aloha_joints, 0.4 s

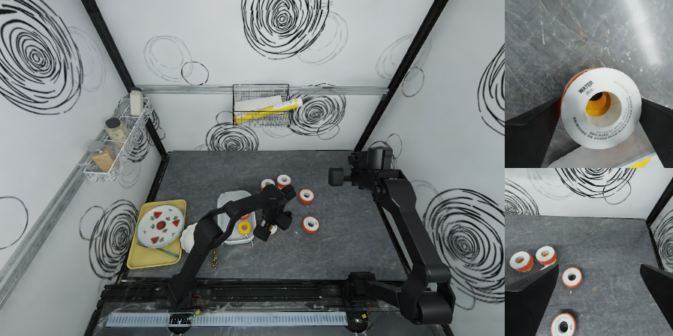R joints 1 70 75 -45 -1 -1, 351 -293 308, 77 4 -64, 5 -100 0, 85. L joints -51 125 98 -63 0 69, 262 -18 48, -1 0 -100, -86 50 1, 68. Camera -123 58 896, 64 -1 -77, -1 -100 0
[-0.888, 2.186, 1.714, -1.106, 0.006, 1.209, 0.79, 0.025, 1.216, 1.312, -0.786, -0.020, -0.017, 0.99]

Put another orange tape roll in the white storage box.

[-0.889, 2.149, 1.854, -1.285, 0.006, 1.209, 0.66, 0.025, 1.217, 1.312, -0.786, -0.020, -0.017, 0.99]
